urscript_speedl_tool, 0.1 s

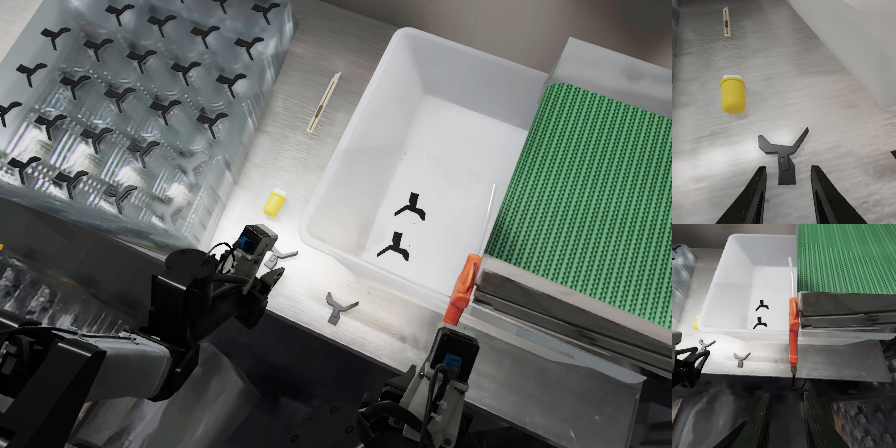R 84 533 62, 29 65 70, 93 -1 -37, 29. L -105 767 259, 52 56 65, 78 -1 -62, 39. Camera 781, 0 92 39, 100 0 0

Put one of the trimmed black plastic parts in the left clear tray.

speedl(in_tool([0.000, 0.000, 0.000, 0.00, 0.00, 0.00]), a=5) # right
rq_move(171) # right
speedl(in_tool([-0.007, -0.003, 0.012, 0.00, 0.03, 0.00]), a=5) # left
rq_move(145) # left
